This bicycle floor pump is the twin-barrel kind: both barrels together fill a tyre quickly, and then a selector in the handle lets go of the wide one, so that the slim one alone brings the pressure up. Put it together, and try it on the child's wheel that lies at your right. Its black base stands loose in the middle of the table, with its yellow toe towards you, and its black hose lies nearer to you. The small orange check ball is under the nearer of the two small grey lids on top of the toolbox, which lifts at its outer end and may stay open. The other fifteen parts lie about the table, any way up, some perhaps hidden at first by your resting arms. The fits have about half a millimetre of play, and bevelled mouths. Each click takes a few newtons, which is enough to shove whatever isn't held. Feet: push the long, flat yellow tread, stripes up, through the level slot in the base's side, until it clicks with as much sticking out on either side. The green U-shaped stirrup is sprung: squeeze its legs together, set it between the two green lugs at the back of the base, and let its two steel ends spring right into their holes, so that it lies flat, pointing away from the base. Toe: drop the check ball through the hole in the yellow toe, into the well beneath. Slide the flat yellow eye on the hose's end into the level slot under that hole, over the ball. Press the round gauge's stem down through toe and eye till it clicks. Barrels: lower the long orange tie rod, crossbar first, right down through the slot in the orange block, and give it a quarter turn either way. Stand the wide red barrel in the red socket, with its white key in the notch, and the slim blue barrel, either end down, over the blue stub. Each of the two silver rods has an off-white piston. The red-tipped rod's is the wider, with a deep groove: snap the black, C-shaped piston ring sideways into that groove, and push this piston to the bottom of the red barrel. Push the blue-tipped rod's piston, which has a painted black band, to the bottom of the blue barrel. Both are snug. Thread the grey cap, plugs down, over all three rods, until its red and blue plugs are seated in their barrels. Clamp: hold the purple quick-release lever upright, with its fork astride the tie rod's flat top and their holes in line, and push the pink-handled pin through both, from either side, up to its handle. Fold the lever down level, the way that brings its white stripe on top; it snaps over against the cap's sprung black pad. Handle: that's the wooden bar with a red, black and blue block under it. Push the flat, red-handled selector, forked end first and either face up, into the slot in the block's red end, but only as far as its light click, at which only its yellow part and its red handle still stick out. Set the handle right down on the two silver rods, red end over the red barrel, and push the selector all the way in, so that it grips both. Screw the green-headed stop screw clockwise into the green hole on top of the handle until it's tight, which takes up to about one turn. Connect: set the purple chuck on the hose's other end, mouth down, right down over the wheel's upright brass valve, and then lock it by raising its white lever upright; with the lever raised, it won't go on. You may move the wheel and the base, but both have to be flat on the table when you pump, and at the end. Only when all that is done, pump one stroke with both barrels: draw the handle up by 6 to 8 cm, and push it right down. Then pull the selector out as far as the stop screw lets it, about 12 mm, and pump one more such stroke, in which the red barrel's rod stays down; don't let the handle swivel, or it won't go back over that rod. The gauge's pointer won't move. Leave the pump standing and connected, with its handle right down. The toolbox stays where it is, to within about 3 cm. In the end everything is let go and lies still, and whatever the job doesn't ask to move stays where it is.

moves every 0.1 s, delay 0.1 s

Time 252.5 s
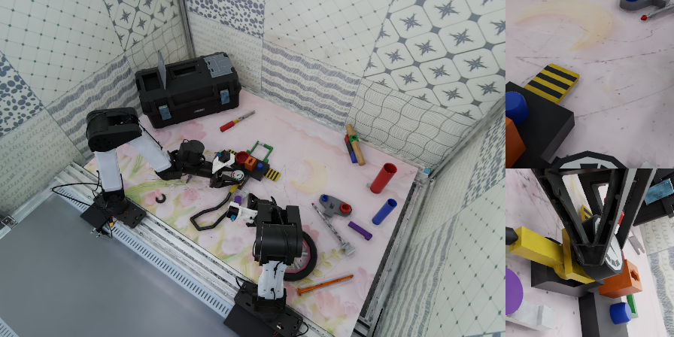C557 R498725371464528589537416541000 L489726391593537499499500400049

L500501500500500500522
L500501500500500500520
L500502500
L499503500
L499503500
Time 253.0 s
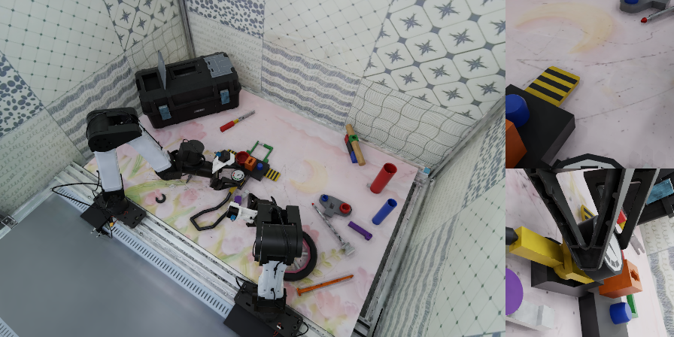C557 R498725371464528589537416541000 L489725391593536499499500400069

L499503500
L499503500
L499504500
L499503500
L499503500
L499503500
L499503500
L499503500
L499503500
L499503499
L499503499
L499502499
L499502499
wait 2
L499502499
hold
R508493494496506504531 L487497499
R515486488493512508531 L474492499
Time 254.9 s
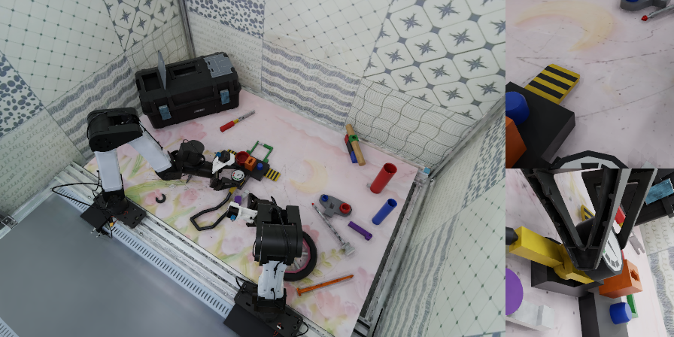C557 R498726371465529589537417541010 L488727391593537499499500400069

R521479482490517512521 L469482504494499500500
R524484479486520514500 L473470508490498497500
R526497476481521516500 L484469510484498497500
R526508474476521517500 L489479507478498500500
R527512474475522518500 L493488506474498503500
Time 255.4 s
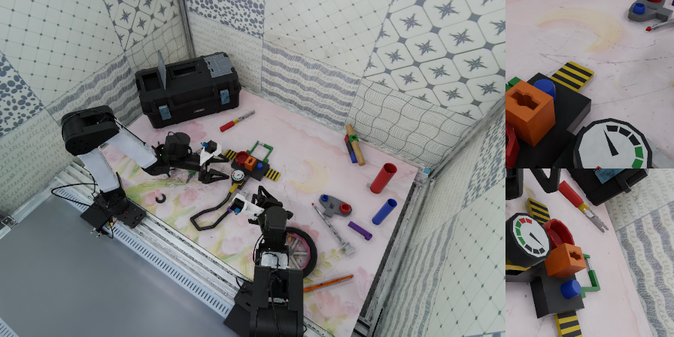C557 R506710365480526594556424533030 L478719396594535500504488401069

R526510475476522518500 L497487507473498502500
R526508476477522518500 L500484509473497500500
R526509475478522518500 L500483509473497499500
R525509475479522518500 L500486509473497499500
R524508474481522517500 L501488509473497499500
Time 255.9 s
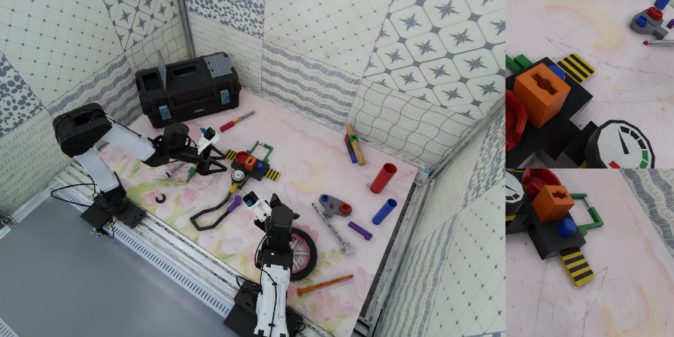C557 R516709358498544590577444529030 L476717401593536494511458410069

R524506475482522517500 L501493510473497499500
R524504475484522516500 L501498510473497499500
R523503475485522516500 L501504510473496500500
R521503475486521516500 L502503511474496499500
R521502475487521515500 L504499513475496497500
